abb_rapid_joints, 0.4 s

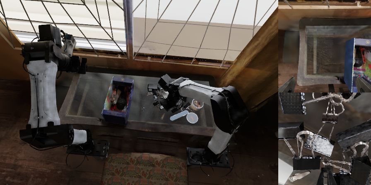R joints 39 106 67 -51 0 6, 251 -108 25, 0 1 -100, 54 -84 0, 7. L joints 13 77 98 -83 6 12, 279 355 310, 48 1 -88, -1 -100 -2, 95. Camera -141 46 867, 50 3 -87, 8 -100 2
T_ROB_R: MoveAbsJ [38.9,105.8,67.0,-51.0,0.1,6.0], vmax, fine, tool0;
T_ROB_R: g_MoveTo 7.0;
T_ROB_L: MoveAbsJ [12.7,76.9,98.3,-83.3,5.6,11.7], vmax, fine, tool0;
T_ROB_L: g_MoveTo 94.6;

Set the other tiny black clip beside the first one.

T_ROB_R: MoveAbsJ [39.9,105.6,67.3,-53.8,0.0,7.3], vmax, fine, tool0;
T_ROB_R: g_MoveTo 1.5;
